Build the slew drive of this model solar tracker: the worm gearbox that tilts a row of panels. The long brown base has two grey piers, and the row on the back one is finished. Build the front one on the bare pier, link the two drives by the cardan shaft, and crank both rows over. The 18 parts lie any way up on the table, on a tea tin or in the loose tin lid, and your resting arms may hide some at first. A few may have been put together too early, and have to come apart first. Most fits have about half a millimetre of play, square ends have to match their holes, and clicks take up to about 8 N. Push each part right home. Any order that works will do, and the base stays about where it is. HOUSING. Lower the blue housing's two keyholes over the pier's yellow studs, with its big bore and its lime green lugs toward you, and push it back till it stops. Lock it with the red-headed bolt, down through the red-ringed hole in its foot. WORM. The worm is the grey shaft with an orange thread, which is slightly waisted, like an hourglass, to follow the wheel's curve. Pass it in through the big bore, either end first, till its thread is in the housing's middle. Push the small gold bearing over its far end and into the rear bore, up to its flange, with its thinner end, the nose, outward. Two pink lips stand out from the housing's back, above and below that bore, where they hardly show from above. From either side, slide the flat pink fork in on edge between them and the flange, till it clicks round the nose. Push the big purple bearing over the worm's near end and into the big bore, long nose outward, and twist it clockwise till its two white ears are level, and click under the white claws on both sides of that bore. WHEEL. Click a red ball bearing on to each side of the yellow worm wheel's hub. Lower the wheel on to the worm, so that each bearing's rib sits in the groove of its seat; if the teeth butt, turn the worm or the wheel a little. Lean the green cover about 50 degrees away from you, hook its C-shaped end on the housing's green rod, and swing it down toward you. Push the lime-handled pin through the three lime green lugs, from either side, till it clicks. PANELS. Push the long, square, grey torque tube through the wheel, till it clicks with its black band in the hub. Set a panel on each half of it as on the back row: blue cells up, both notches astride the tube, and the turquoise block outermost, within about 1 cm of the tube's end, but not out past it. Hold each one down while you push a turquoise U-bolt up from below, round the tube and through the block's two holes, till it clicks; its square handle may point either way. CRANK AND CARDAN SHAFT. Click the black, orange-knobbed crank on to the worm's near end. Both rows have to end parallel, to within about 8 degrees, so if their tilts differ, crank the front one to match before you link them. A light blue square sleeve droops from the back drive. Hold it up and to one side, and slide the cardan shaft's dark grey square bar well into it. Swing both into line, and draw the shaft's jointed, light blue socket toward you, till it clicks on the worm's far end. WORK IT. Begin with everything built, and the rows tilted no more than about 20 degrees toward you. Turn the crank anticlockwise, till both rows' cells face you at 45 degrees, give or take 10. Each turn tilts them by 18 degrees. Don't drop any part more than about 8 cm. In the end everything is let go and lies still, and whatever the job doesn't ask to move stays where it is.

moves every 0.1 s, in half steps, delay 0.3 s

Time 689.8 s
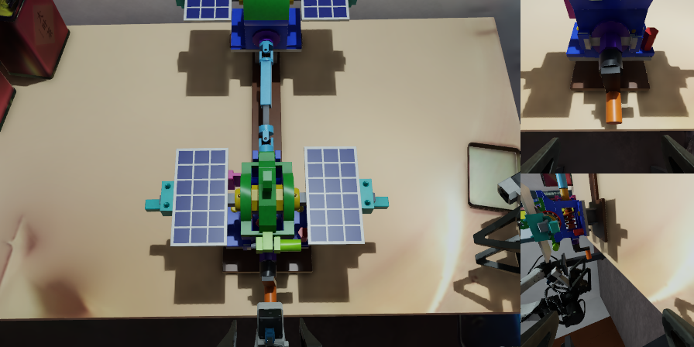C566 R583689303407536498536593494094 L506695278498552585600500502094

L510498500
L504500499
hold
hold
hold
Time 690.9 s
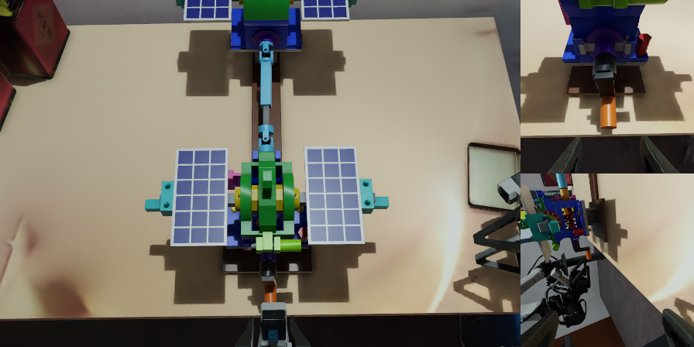C566 R583689303407536498536593494094 L507694279500549587600499501052

L493510511
L491512512
L487514513
L484514515
L484516515
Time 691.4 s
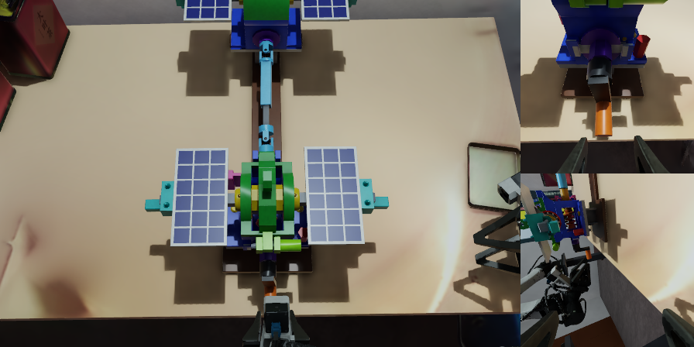C566 R583689303407536498536593494094 L509695281500550587600498501044

L485514513
L487514513
L485514513
L485514513
L485514513
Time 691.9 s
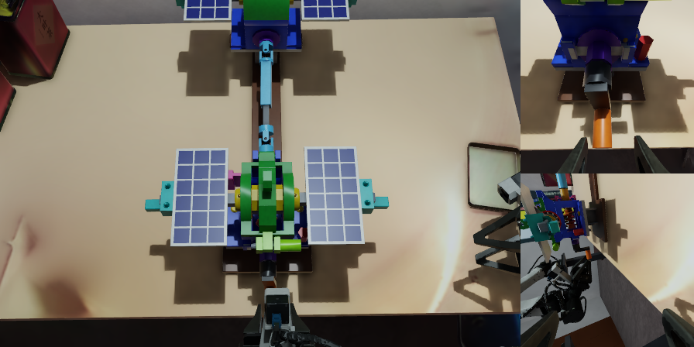C566 R583689303407536498536593494094 L509696284500550587600498501044

L487514511
L487514511
L486512507
L485510503
L485508501
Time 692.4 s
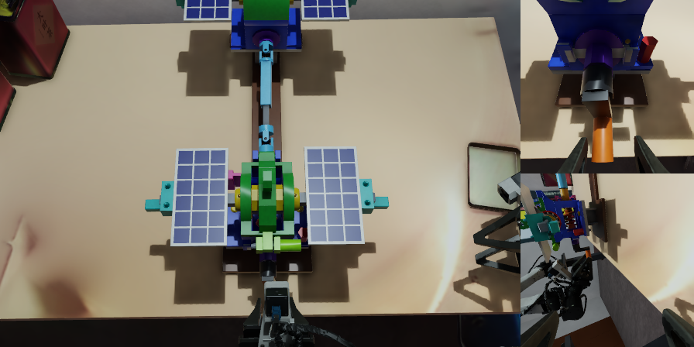C566 R583689303407536498536593494094 L509698286500550587600498501044

L486508499
L486508499
L484508500
L488506499
L492504500
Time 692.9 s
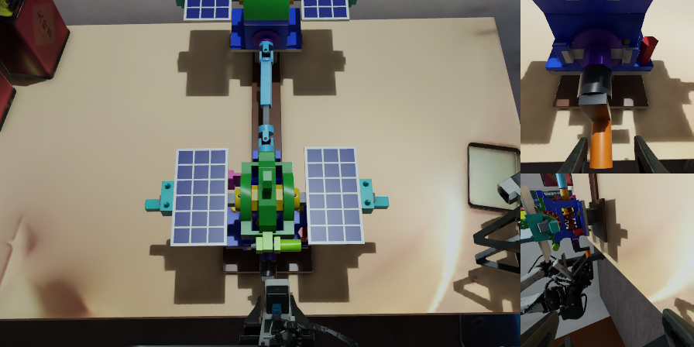C566 R583689303407536498536593494094 L509698287500550587600498501044

hold
L498502500500498498460
L500502500500498498460
L500500498500500498481
L502500498500500498484
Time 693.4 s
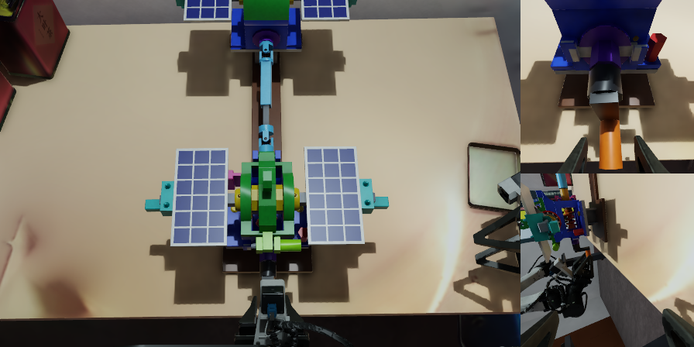C566 R583689303407536498536593494094 L507699287499550587600499501032

L500500498500500500484
L500500498500500498484
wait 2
L500500500
hold
L506498499
L513496499
L527492500
L541488501
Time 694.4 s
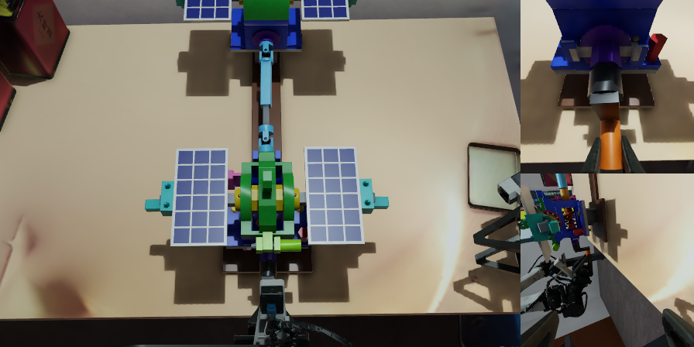C566 R583689303407536498536593494094 L507699287500550587600499501018

L547478500
L547470500
L541462499
L541452499
L535442500
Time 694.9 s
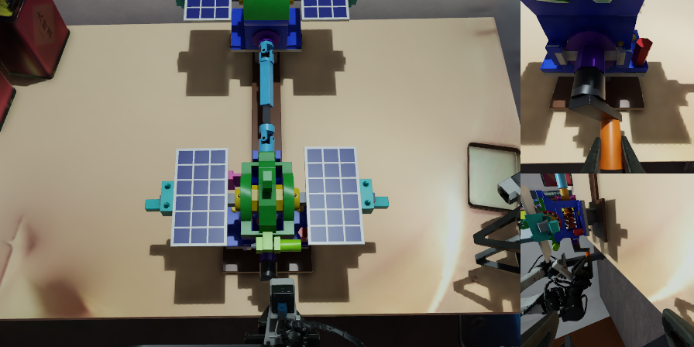C566 R583689303407536498536593494094 L511698288499549587600498502018

L531430501
L520418501
L514406501499500494490
L494408501
L475418501
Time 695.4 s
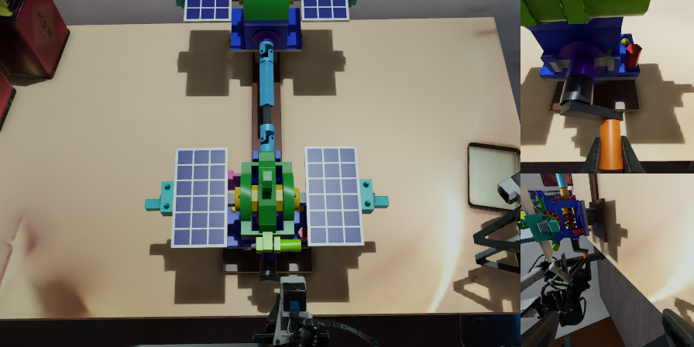C566 R583689303407536498536593494094 L513695287498550587600502502018

L459434501
L449446501503500505490
L440460501503500507490
L439474498503500507490
L443490499501500506490
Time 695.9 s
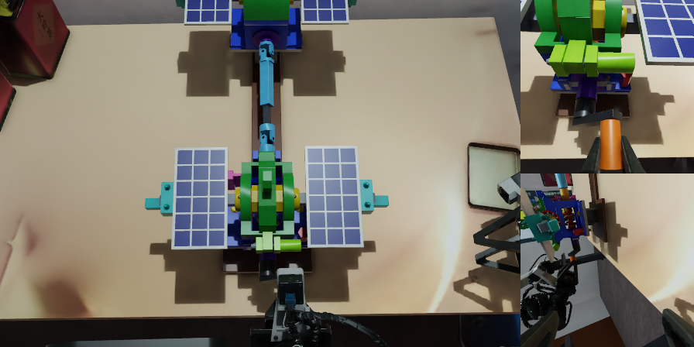C566 R583689303407536498536593494094 L512684287500551586600496502018

L447500500
L457510499
L471512500497500493490
L477518501
L475526502
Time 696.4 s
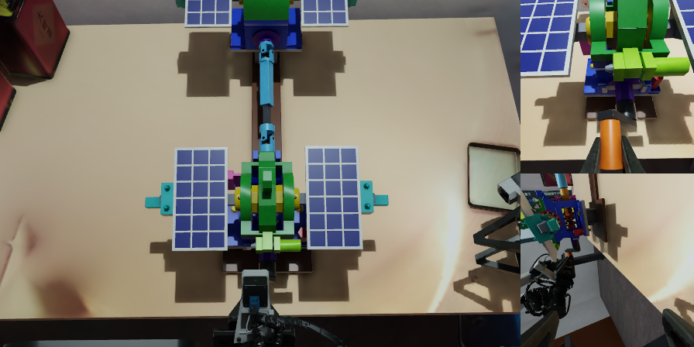C566 R583689303407536498536593494094 L500683287498549587600502501018

L479538501
L481548502499500506490
L491552502498500508490
L500548502499500506490
L510546502498500508490
